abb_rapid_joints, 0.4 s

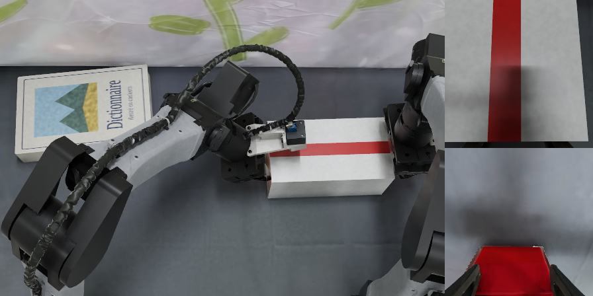R joints -15 98 66 -58 4 74, 284 -321 74, -1 -7 -100, -100 0 1, 75. L joints -38 110 70 -28 27 47, 284 -92 61, -1 -56 -83, -100 1 1, 53. Camera -61 -6 954, 39 -2 -92, -4 -100 0
T_ROB_R: MoveAbsJ [-15.4,97.8,66.1,-57.7,4.3,74.4], vmax, fine, tool0;
T_ROB_R: g_MoveTo 74.5;
T_ROB_L: MoveAbsJ [-38.3,110.1,70.3,-28.0,26.7,46.8], vmax, fine, tool0;
T_ROB_L: g_MoveTo 53.2;

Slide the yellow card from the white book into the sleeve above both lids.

T_ROB_R: MoveAbsJ [-19.4,96.9,78.0,-70.0,4.7,70.7], vmax, fine, tool0;
T_ROB_R: g_MoveTo 74.6;
T_ROB_L: MoveAbsJ [-33.3,103.4,68.6,-35.3,28.9,52.3], vmax, fine, tool0;
T_ROB_L: g_MoveTo 53.7;
